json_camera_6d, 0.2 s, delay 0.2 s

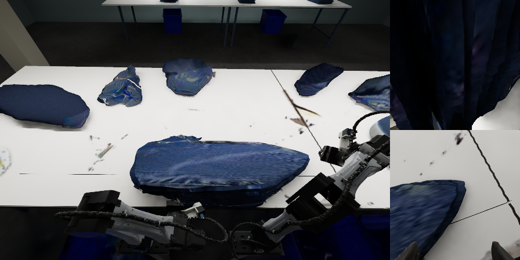R 574 109 719, 20 3 98, 94 26 -20, 74. L -81 284 715, -6 -40 91, -5 92 40, 0. Camera 850, 1 -66 -75
{"right": {"position": [0.574, 0.109, 0.719], "rotation": [0.265, -0.964, -0.025, 0.943, 0.264, -0.204], "gripper": 0.074}, "left": {"position": [-0.081, 0.284, 0.715], "rotation": [0.997, 0.025, 0.078, -0.054, 0.916, 0.397], "gripper": 0.000}}

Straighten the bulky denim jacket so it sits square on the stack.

{"right": {"position": [0.574, 0.109, 0.719], "rotation": [0.266, -0.964, -0.025, 0.942, 0.265, -0.205], "gripper": 0.074}, "left": {"position": [-0.077, 0.257, 0.728], "rotation": [0.998, 0.031, 0.055, -0.052, 0.895, 0.443], "gripper": 0.000}}
